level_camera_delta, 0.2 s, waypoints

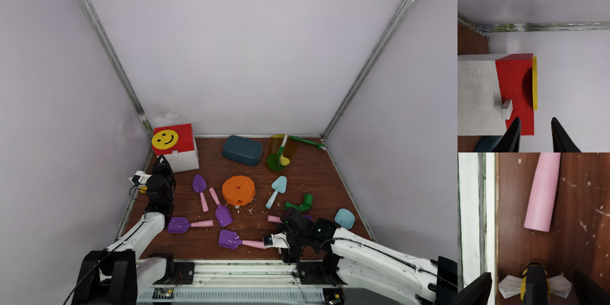R 205 770 140, -34 94 -1, -4 0 100, 84. L -290 564 429, -29 0 96, 1 -100 0, 36. Camera 800, -1 77 64, 100 1 0

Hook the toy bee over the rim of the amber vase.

R500500500500500500458 L500500500500500500501
